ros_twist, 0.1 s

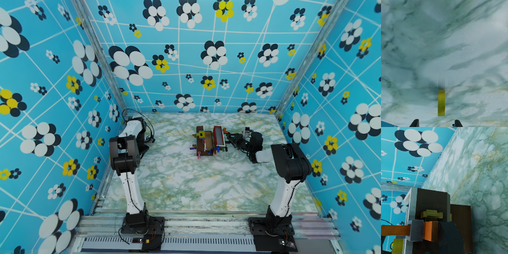R 469 -160 89, 69 68 -24, 2 -35 -94, 28. L 350 392 52, -27 20 -94, -59 -81 0, 30. Camera -118 69 883, 64 1 -77, 1 -100 -1

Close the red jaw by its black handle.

right_twist: {linear: {x: 0.000, y: 0.000, z: 0.000}, angular: {x: 0.00, y: 0.00, z: 0.00}}
right_gripper: {position: 0.029}
left_twist: {linear: {x: 0.006, y: 0.003, z: 0.001}, angular: {x: 0.00, y: 0.00, z: 0.00}}
left_gripper: {position: 0.029}
